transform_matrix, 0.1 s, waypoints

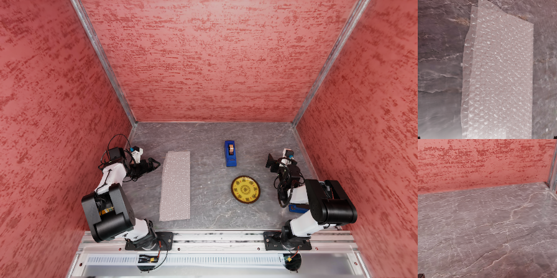R 378 -333 124, 98 -10 -19, -11 -99 -4, 94. L 314 339 112, 50 -46 -73, 8 -82 57, 94. Camera -117 54 887, 63 -1 -78, 0 -100 1
right matrix: 0.184 -0.108 0.977 0.378 -0.061 -0.993 -0.098 -0.333 0.981 -0.041 -0.189 0.124; gripper: 0.094
left matrix: 0.860 0.082 0.504 0.314 0.346 -0.820 -0.457 0.339 0.375 0.567 -0.733 0.112; gripper: 0.094

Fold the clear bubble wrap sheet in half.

done
